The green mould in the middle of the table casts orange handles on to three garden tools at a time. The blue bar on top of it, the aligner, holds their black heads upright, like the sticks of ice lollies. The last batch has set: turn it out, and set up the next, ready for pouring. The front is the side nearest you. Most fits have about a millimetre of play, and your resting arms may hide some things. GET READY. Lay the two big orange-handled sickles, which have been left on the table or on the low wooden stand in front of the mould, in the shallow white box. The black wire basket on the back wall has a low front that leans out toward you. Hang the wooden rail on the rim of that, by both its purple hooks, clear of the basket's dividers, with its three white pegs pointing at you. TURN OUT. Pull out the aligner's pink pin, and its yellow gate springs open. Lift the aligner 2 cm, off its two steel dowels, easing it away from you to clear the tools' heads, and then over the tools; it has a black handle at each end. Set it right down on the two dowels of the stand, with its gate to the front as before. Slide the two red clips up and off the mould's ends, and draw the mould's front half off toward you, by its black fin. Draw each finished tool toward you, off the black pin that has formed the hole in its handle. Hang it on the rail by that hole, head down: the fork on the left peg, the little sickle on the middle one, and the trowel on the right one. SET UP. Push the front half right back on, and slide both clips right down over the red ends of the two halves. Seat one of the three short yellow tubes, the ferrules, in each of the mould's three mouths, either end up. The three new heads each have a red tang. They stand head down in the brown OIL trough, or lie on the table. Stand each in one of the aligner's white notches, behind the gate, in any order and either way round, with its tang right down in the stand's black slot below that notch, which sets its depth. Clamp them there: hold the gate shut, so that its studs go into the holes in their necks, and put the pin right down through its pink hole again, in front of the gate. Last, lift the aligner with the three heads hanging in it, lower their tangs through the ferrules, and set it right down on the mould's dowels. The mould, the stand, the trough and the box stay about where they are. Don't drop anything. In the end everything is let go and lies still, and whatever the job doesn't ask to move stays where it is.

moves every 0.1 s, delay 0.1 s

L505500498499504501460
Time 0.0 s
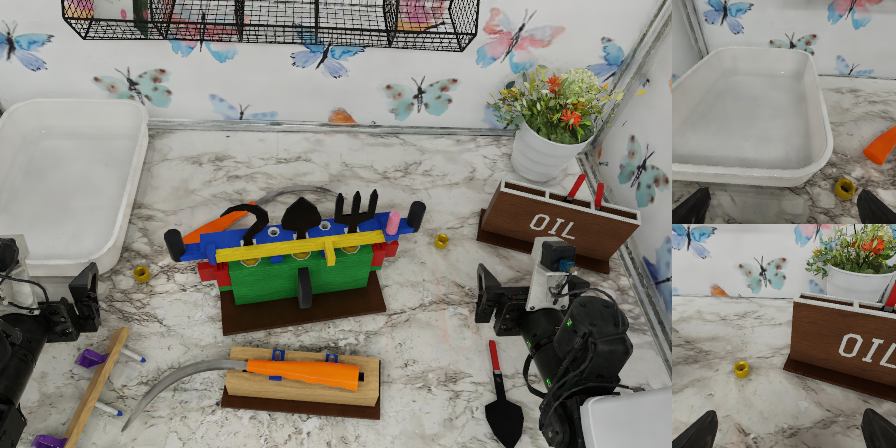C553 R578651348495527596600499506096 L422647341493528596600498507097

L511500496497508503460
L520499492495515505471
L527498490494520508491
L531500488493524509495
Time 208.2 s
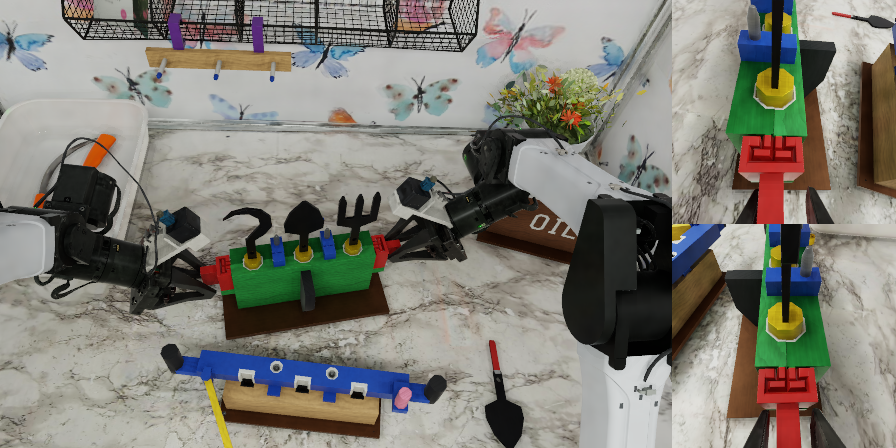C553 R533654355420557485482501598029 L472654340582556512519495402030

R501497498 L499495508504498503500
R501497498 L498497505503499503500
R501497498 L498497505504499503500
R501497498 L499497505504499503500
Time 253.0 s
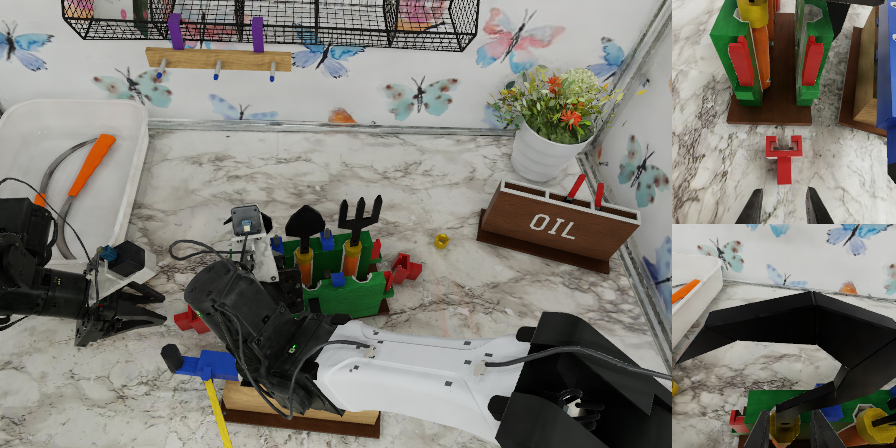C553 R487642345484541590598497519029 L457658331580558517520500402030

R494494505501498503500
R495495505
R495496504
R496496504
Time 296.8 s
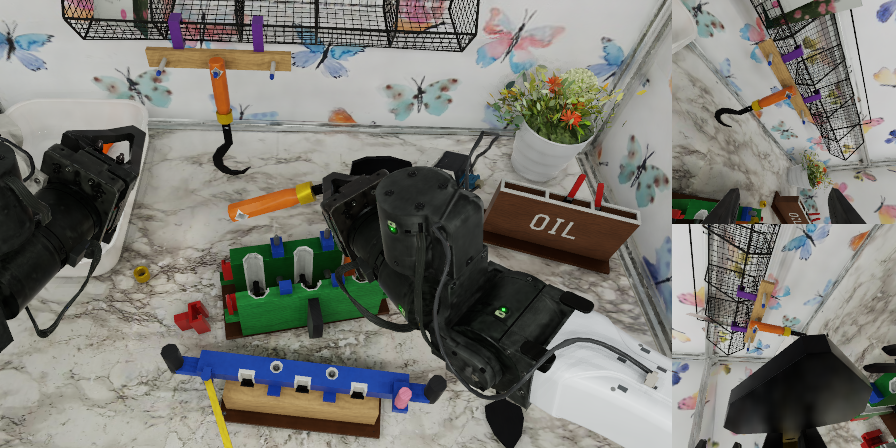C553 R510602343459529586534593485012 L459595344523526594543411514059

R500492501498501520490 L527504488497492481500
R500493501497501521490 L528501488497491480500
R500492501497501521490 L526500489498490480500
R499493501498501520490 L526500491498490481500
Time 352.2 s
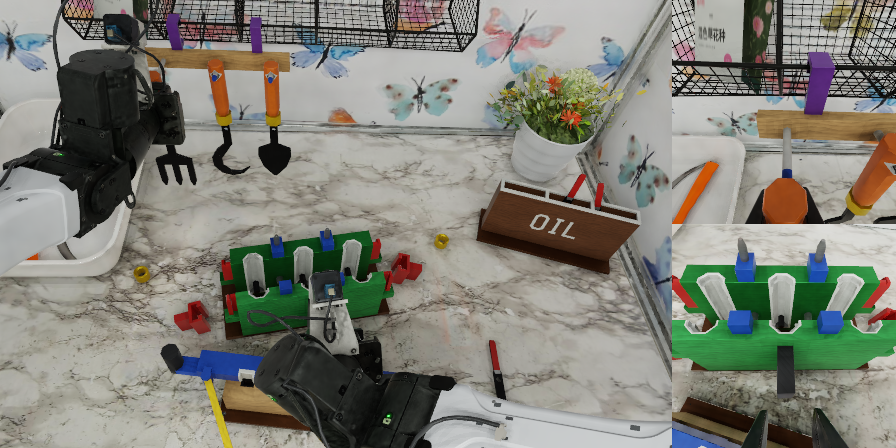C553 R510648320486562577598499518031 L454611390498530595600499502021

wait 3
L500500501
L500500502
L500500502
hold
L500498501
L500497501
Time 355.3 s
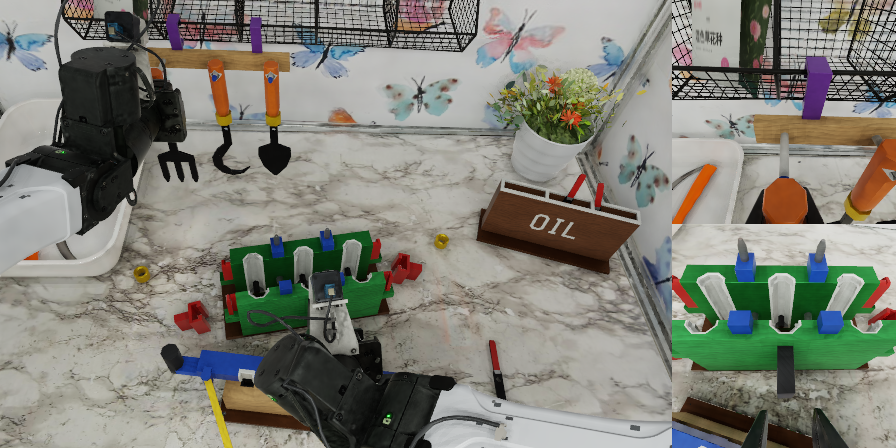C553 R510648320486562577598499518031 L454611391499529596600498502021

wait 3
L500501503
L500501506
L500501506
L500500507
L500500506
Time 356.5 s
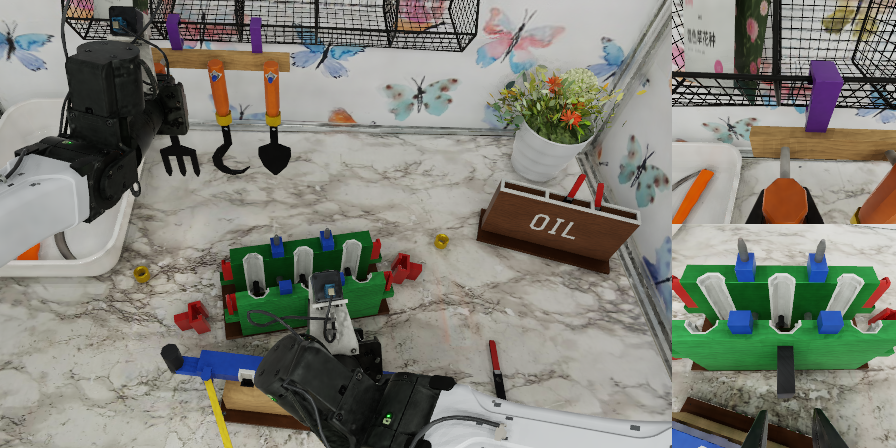C553 R510648320486562577598499518031 L454612395499530596600498502021

L500499508
L500499509
L500499508
L500499505
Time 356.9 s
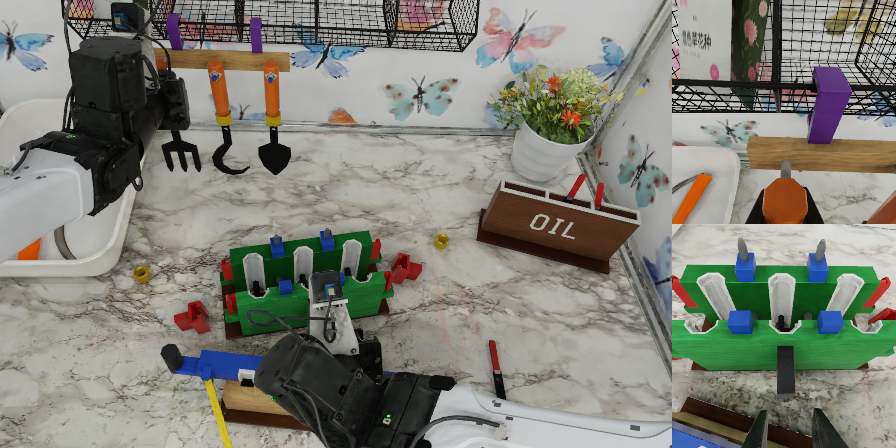C553 R510648320486562577598499518031 L454612397499529596600498502021

hold
hold
hold
R498506508 L500499499501500501519
R496512515 L500499499501500501519
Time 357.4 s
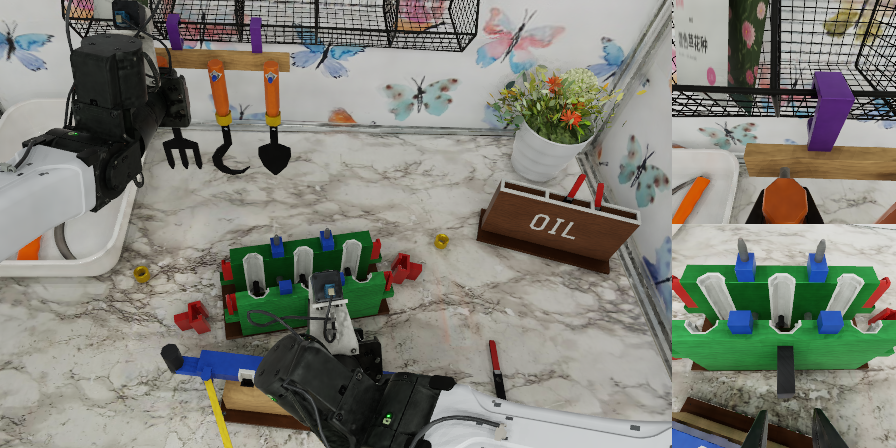C553 R510649320486562577598499518031 L454612398499529596600498502021

R495516522 L500499500501500501516
R493516525
R493508518501498503500 L500501489
R491501510501497504500 L500501479
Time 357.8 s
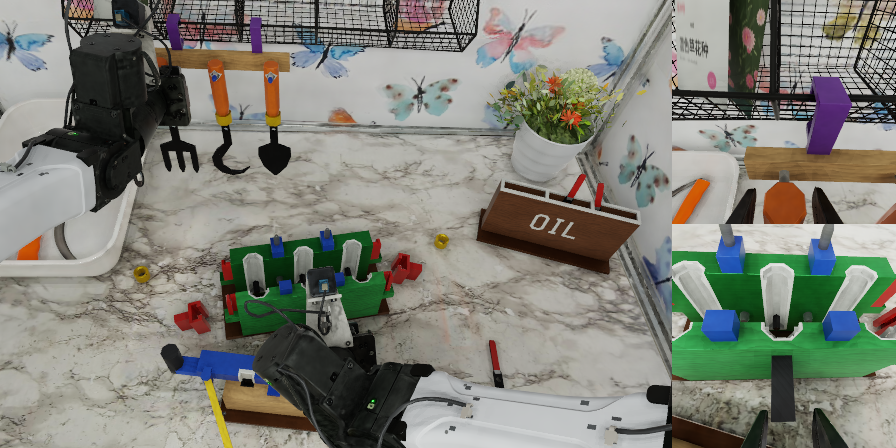C553 R510655325490563577598496517031 L454611399499528596600498501038

R493496504501497504500 L500501468
R495497503500498503500 L499497460
R497499502499498503500 L489486463
R498499501 L483483469
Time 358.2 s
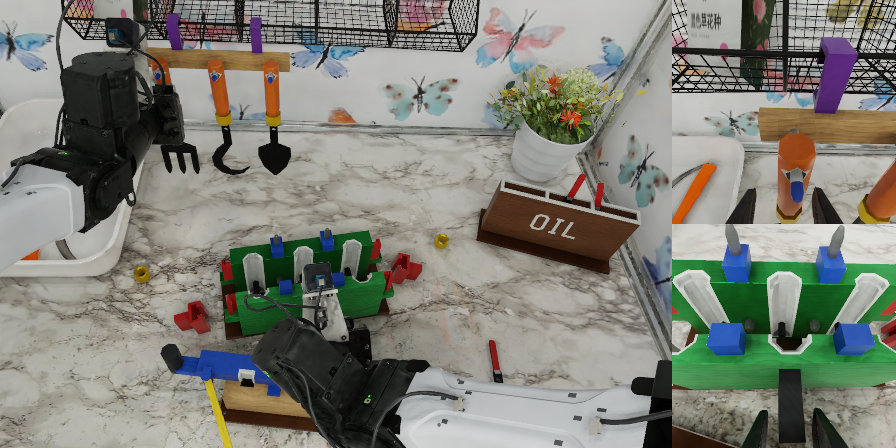C553 R508655326487562578598497518031 L452614391499530595600498502038

R498499502 L480485475
R499499502 L480492480
R499499502 L482498483
L488501485498502501500
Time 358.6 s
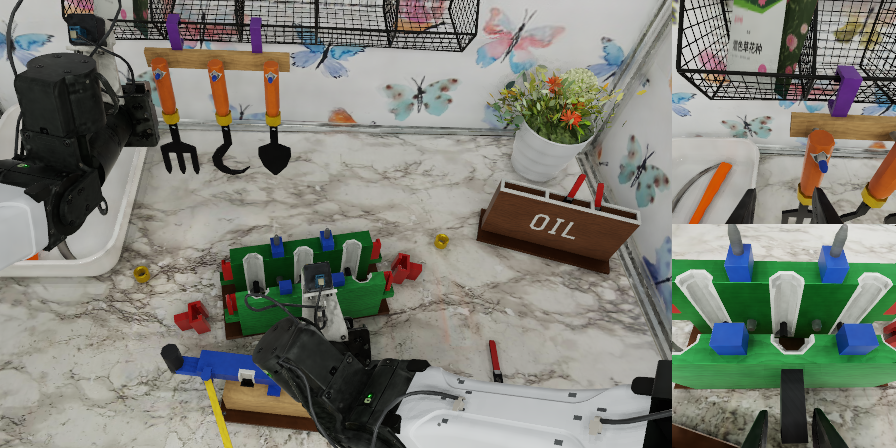C553 R508655326487562577598498518031 L446608385497527596600498503038

L491502486498503501500
L493502486498503501500
L494503486497502501500
L495504486497502501500
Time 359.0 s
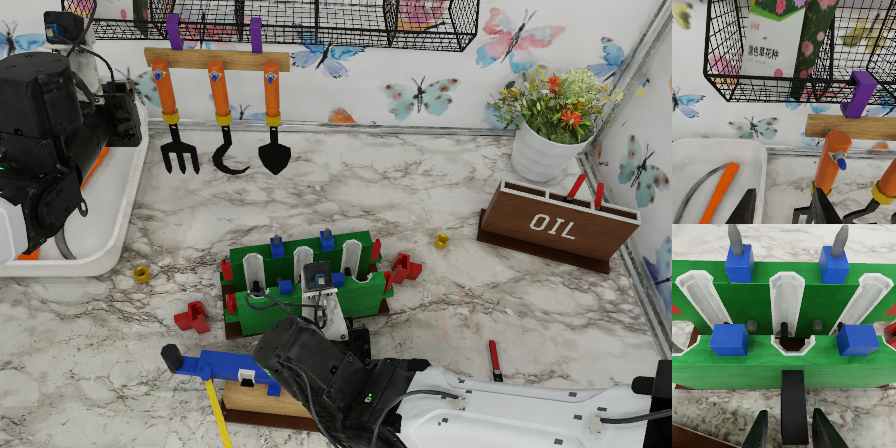C553 R508655327486562577598499519031 L442606384498526597600498503038

L495505486497502501500
L495507487497502501500
L496508488497501501500
L499508489497501501500
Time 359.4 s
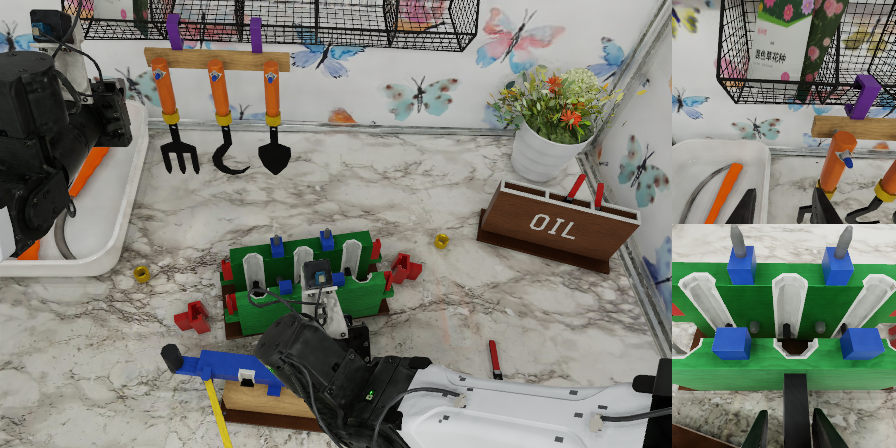C553 R507655327485562577598500520031 L440605383498525597600497502038

L501508490497501501500
R502499499 L501506490497501501500
L501506490497501501500
L501506490497501501500
L501506490497501501500
L501506490497501501500
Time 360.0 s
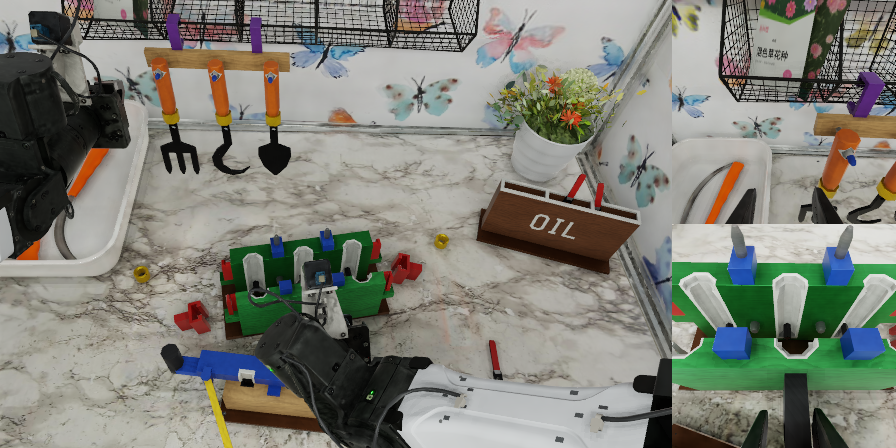C553 R507655327485562577598500520031 L440606382498526597600498503038

L501505492
L502504495
L502504498
L502505499
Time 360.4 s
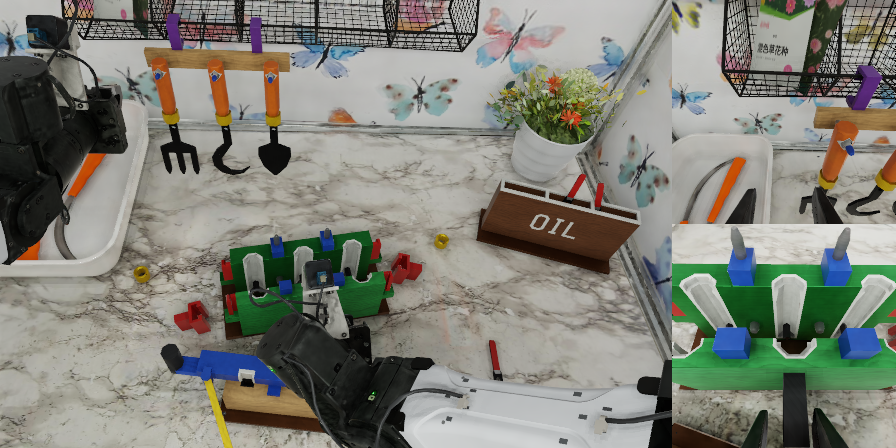C553 R507654327484562577598500520031 L439606380498527596600498502038

L502504499
L502504499
L502504499
L502504499
L502503499
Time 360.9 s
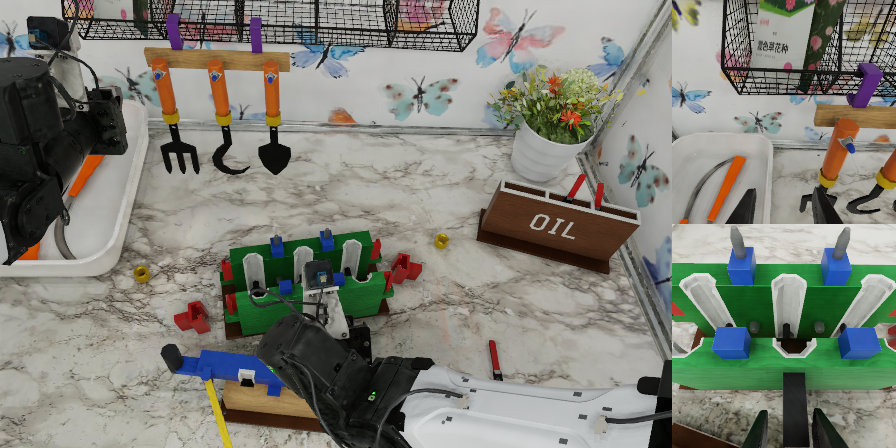C553 R507654327484562577598500520031 L439606380498528596600498502038

hold
hold
hold
hold
R501500500500500500489
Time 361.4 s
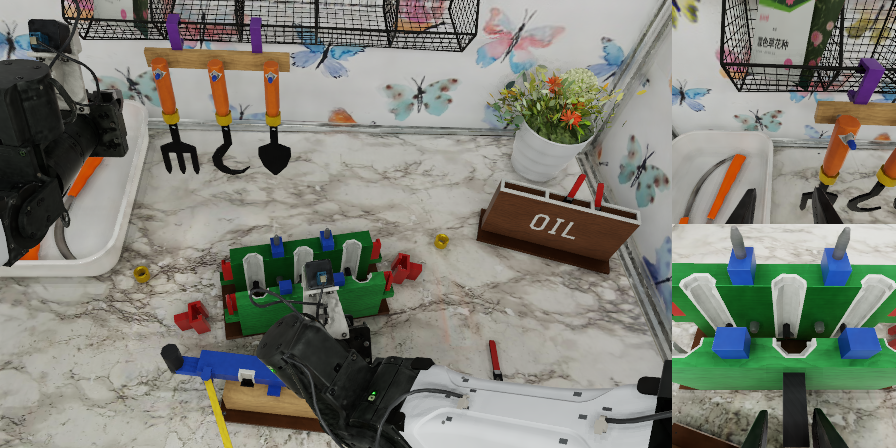C553 R507654327484562577598500520031 L439607380498528596600498502038

R502500501500500500489
R502500501500500500473
R501499501500500500479
R500499501500500501486
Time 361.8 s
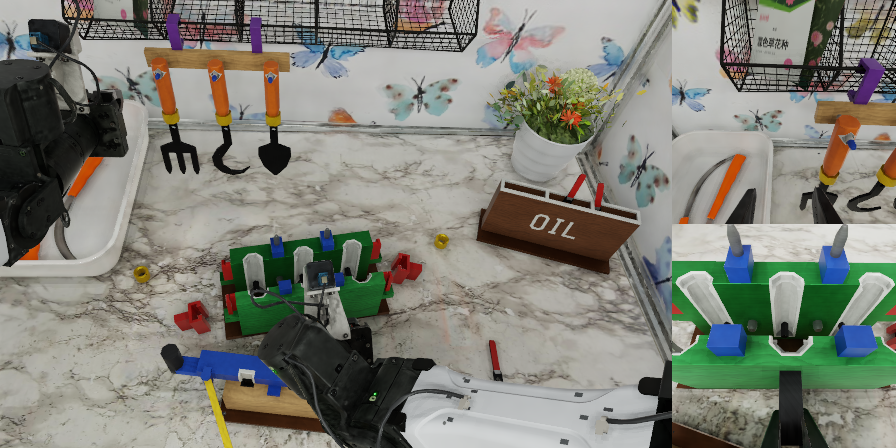C553 R508655327485562577598500520014 L439607380498528596600498502038

R500499501500500501486
R500499501500500500486
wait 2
R499498506
R497497512501500501490
R497497511
R496496514
R493496515
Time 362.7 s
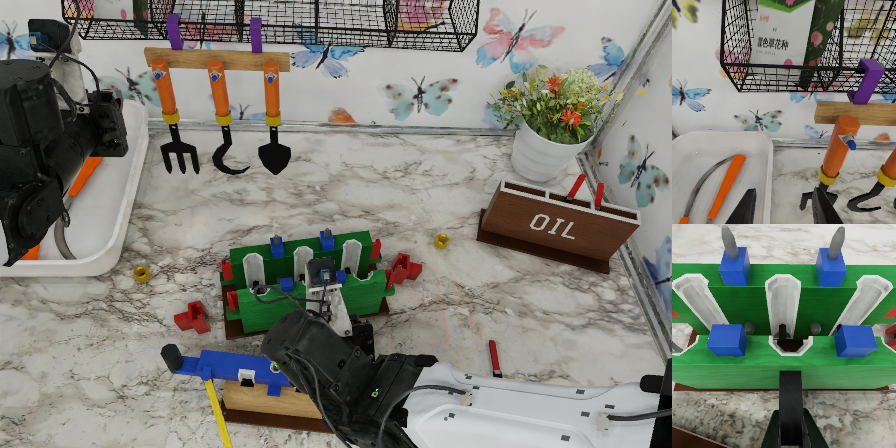C553 R509655328485563576598500519014 L439607380498528596600498502038

R491495517
R491495514
R490495513503500502490
R490494513503500502490
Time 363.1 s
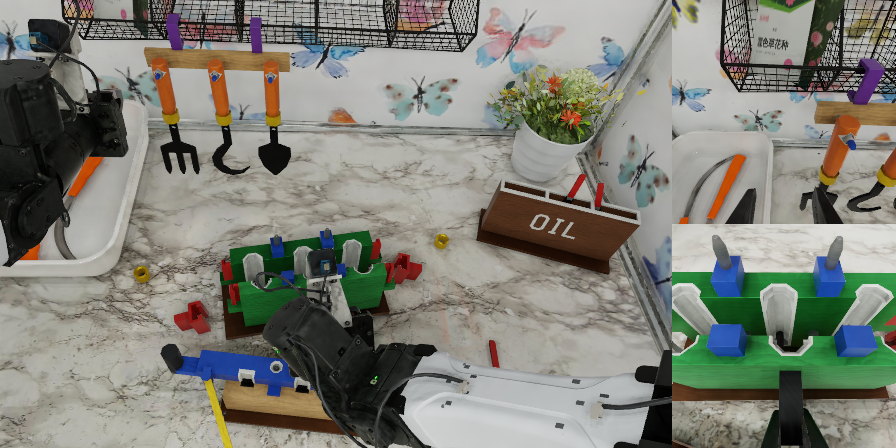C553 R509654330485563576598500519014 L439607380498528596600498502038

R489494516503500502490
R489494517503500502490
R490494514503499502490
R490494511503499503490
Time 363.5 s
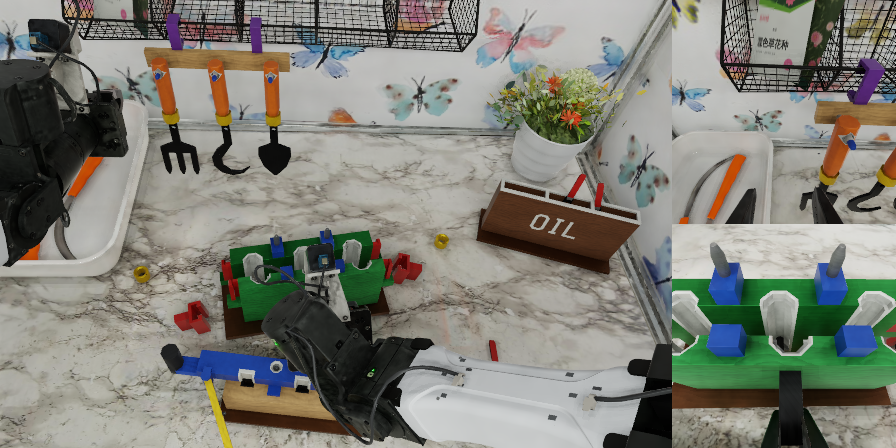C553 R508654332486563576598500519014 L439607380498528596600498502038

R490494509503499503490
R490494509503500503490
R490494509503500502490
R490494509503500502490
R490494509503500503490
R491494509503500503490
R491494509503500502490
R491494509503500503490
R491494509503500503490
R491494509503500502490
R491494509503500502490
R491494509503500503490
R491494509503500503490
R491494509503500502490
R491494509503500502490
R491494509503500503490
R491494509503500503490
R491494509503500503490
R491494509503500502490
R491494509503500502490
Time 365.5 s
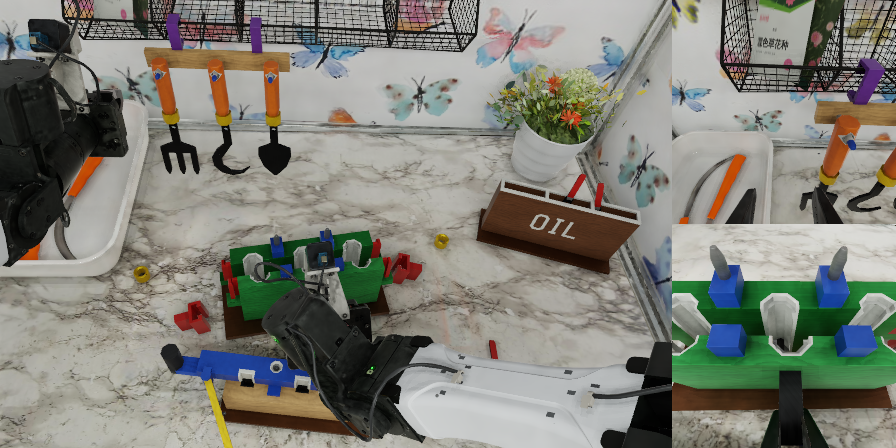C553 R508654333485563576598500519014 L439607380498528596600498502038

R492494508503500502490
R493494507503500503490
R493494506503500503490
R493496506503499502490
R493497505502499502490
R493498504
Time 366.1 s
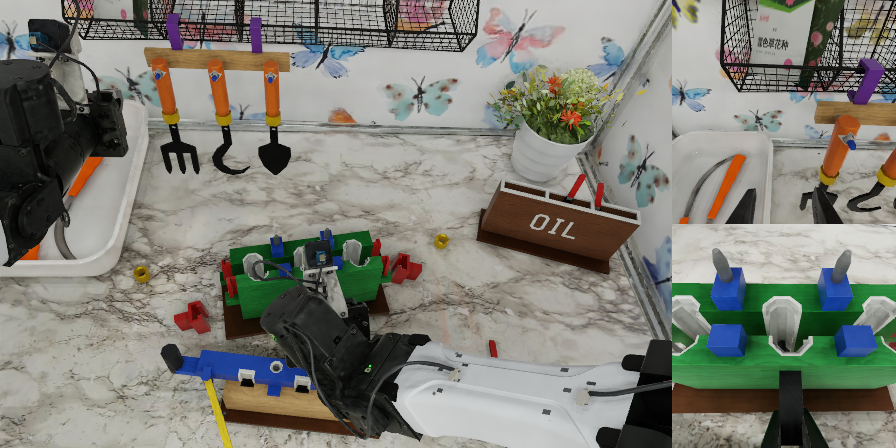C553 R507654333485563576598500519014 L439607380498528596600498502038

R494500503501499501490
R494500503
R494500503
R494500503
R494500503
R494500503
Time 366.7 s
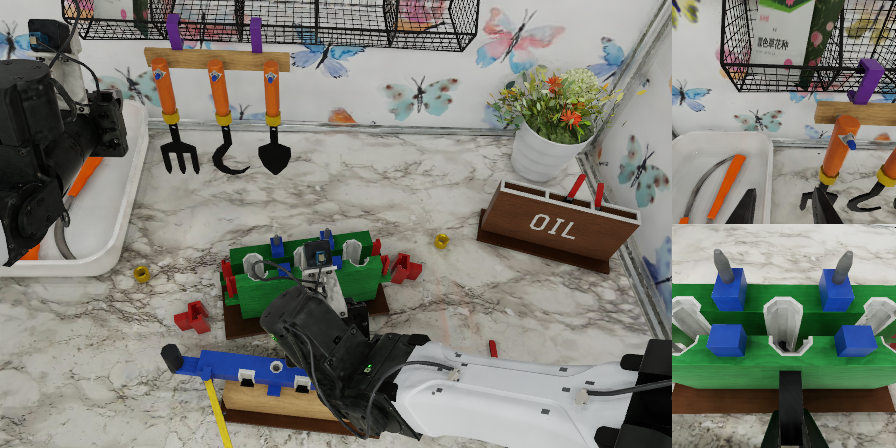C553 R507654333485563576598500519014 L439607380498528596600498502038

R495499502
R497499501
R498499501
R498499501
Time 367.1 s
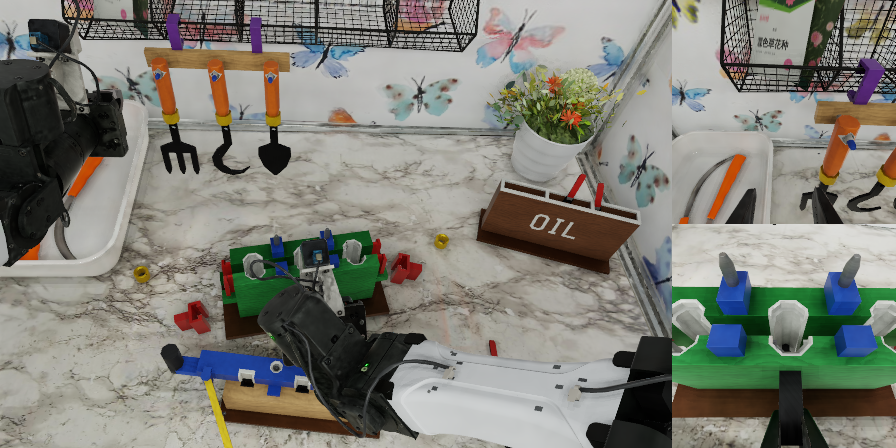C553 R506655334485562577598500520014 L439607380498528596600498502038

R498499500
R498499500
R498499500
R498499501
R498499501
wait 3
R498498503
R498498506
R498498506
R499497507501501501490
R500497508
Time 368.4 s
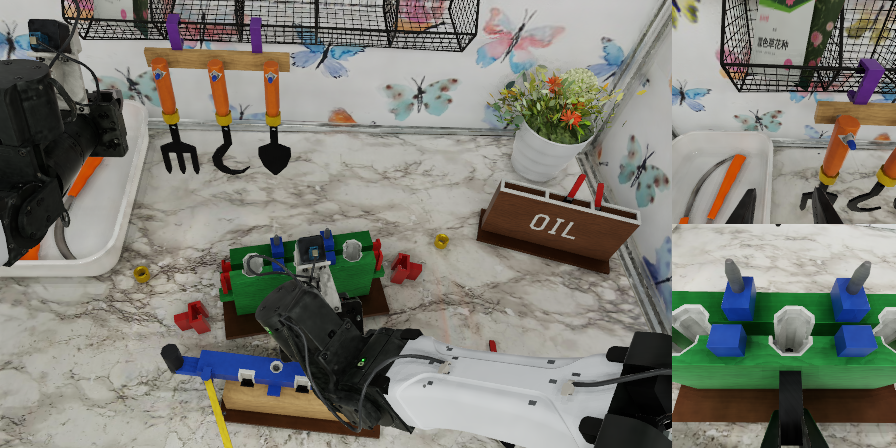C553 R505655335484563576598500521014 L439607380498528596600498502038

R500497510
R499497513
R499497512
R499497511
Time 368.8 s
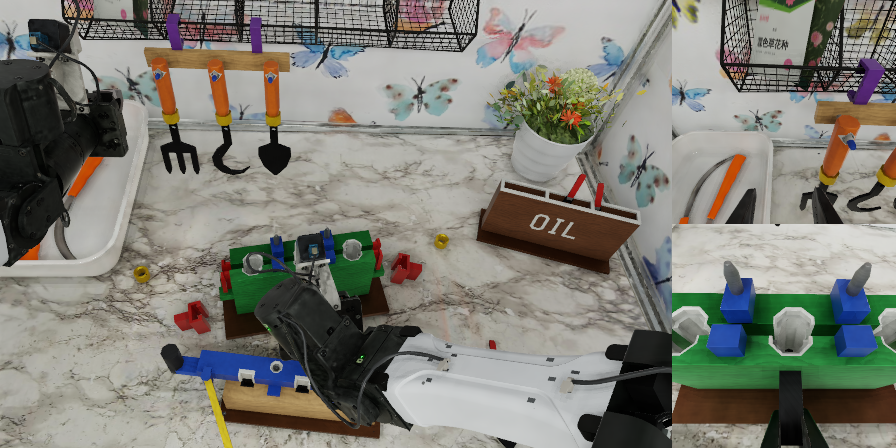C553 R505654336484563576598500520014 L439607380498528596600498502038

R500497510
R499497508
R499497505
R500497503
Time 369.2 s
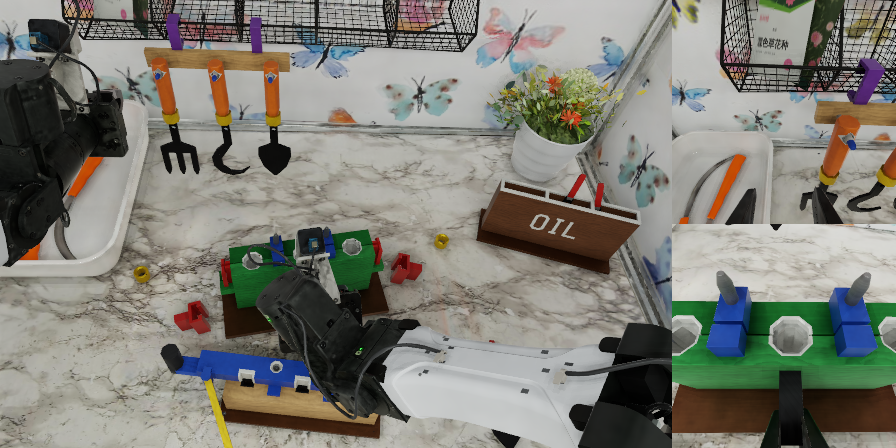C553 R505655338485563576598500520014 L439607380498528596600498502038

R500497503
R500497502
R500497503
R500497503
R500497502
R500497502
R500497503
R500497502
R500497503
R500497503
R500497502
R500497502
R500497503
R500497502
R500497502
R500497503
R500497502
R500497502
R500497502
R499497504
R499497506
R499497506
R499497505
R499497505
R499497505
R499497505
R499497505
R499497505
R499497505
R499498503 L502506495499505501500
R500500500500500500490 L504513490498509502500
R500500500500500500516 L507522482497516504500
R500500501500500500516 L508526478497521504500
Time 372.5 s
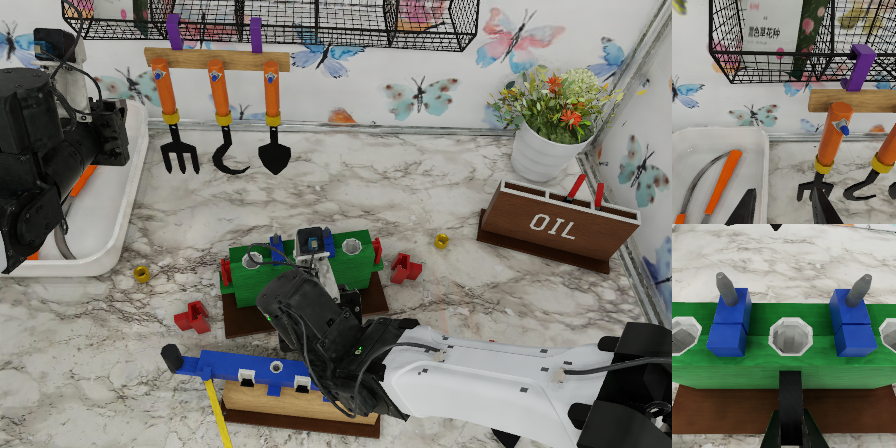C553 R505655338485563576598500520014 L441610378503531595600499497038

R500500501500500500514 L509527476498524505500
R502502499 L513526475498526505500
R505496491 L516526475499528505500
R507488484 L517526475499529505500
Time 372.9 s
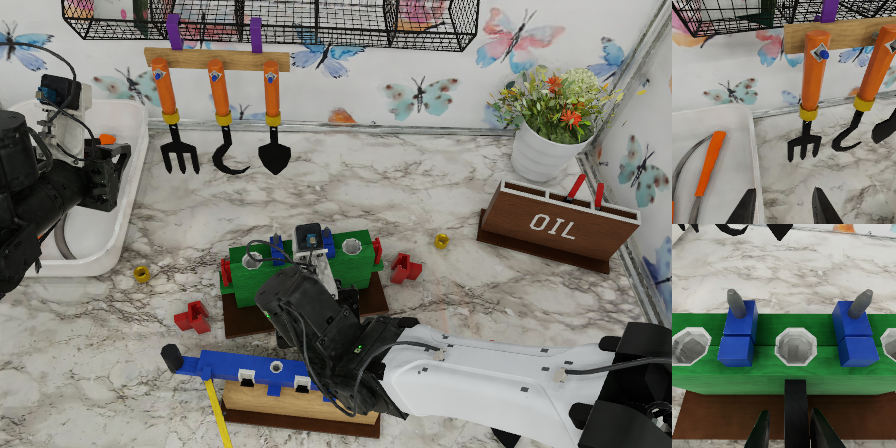C553 R504653339483561577598501520028 L442621369521538590597502477038

R509479477 L516527474499529505500
R511470473 L516527473498529505500
R518477482499495499507 L516528471498529505500
R528489495499490498507 L516531470497529505500
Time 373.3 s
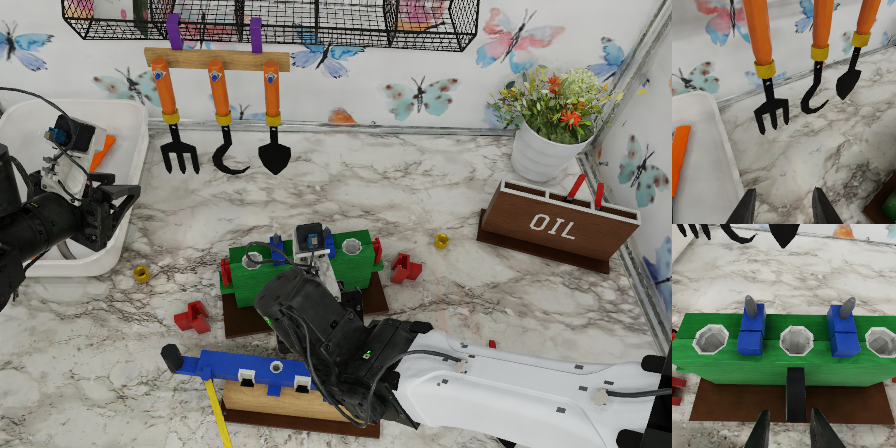C553 R504646334481561577597502522030 L445630362541542581588505453038

R536503504498483496500 L515537467495529505500
R538509508498477496500 L515541466493529504500
R531507507499471498500 L514545466492529504500
R524502505500467500500 L514549464490529504500
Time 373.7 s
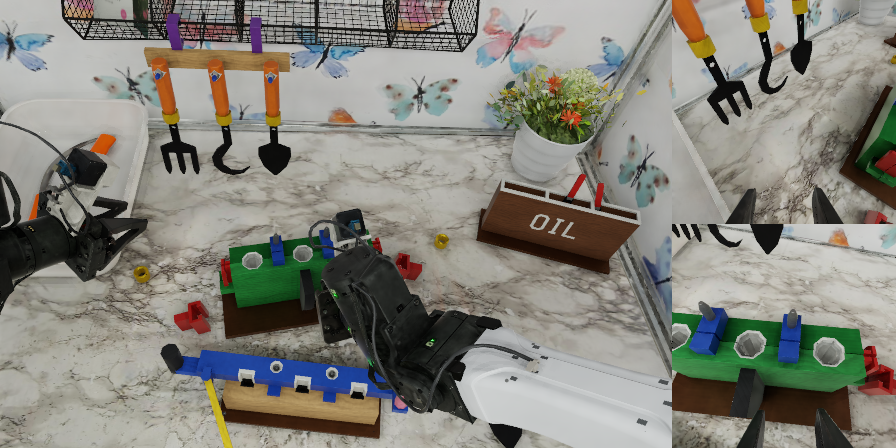C553 R517645339475562575595500532035 L448637354558545568573509432038

R519500504501465500500 L513549463490529504500
R517502502501463500500 L513546462490529503500
R517507499500462500500 L512542463491529503500
R518512497499462501500 L512537464492528502500
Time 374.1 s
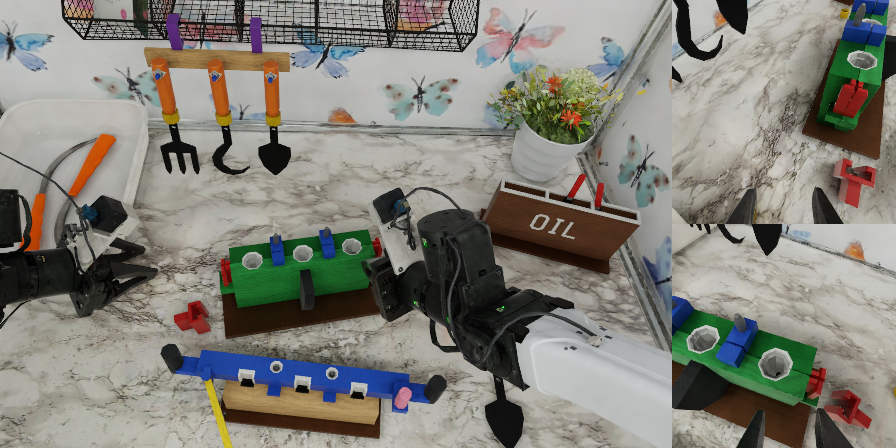C553 R529645346458561567584499554035 L451651344570554547552506415038

R516518496498462501500 L512536464493528502500
R515522496497462501500 L511537462492528502500
R515524495497462502500 L509526470493520500500
R516525493497462502500 L507514478494513498500
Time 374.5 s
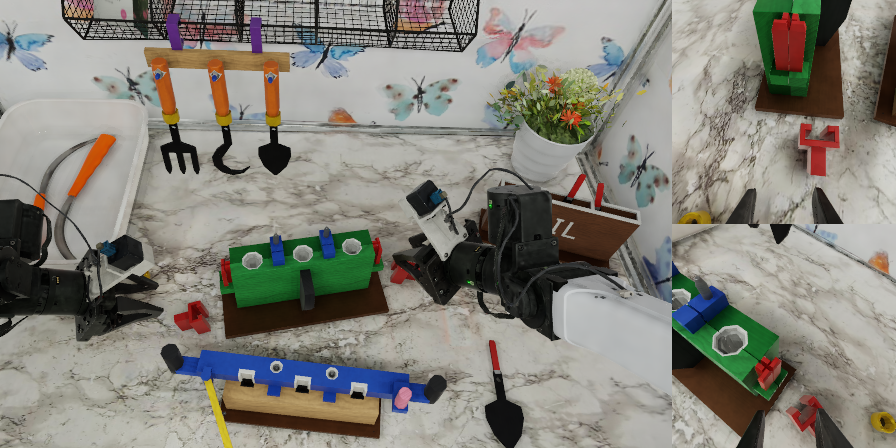C553 R539649352442561554566496575035 L453662336575560526529505404038

R515528490496464503500 L506504485495507496500
R512527485495467504500 L505501490495504496500
R507525481494471505500 L505501492494503495500
R499516476493479506500 L504501493494502495500
